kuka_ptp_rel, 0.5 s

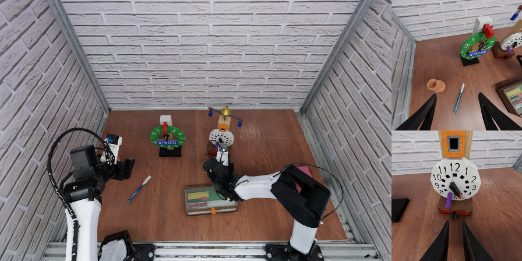R joints 51 107 50 20 49 30, 371 -57 97, 91 -8 -40, -9 -100 0, 23. L joints 18 49 50 -43 23 18, 272 319 239, 76 -17 -63, -21 -98 2, 73. Camera -108 50 896, 62 0 -79, 0 -100 0

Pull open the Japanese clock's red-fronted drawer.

R: PTP_REL {A1 -0.29, A2 7.69, A3 7.10, A4 -7.97, A5 -0.59, A6 7.98}
R: GRIP(22.8)
L: GRIP(72.3)
